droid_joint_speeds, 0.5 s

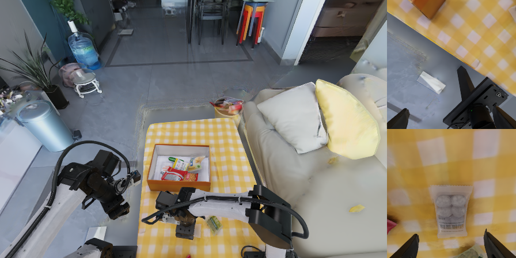R joints 70 107 74 -58 1 -12, 115 5 57, 1 0 -100, 99 -13 1, 70. L joints -15 62 63 -84 6 35, 161 250 184, 11 -13 -99, -76 -65 0, 91. Camera -104 -21 859, 68 0 -73, 0 -100 0

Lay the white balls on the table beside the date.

[0.00, 0.08, -0.12, 0.27, -0.01, -0.01, 0.24, 0.00, 0.00, 0.00, 0.00, 0.00, 0.00, 0.00]
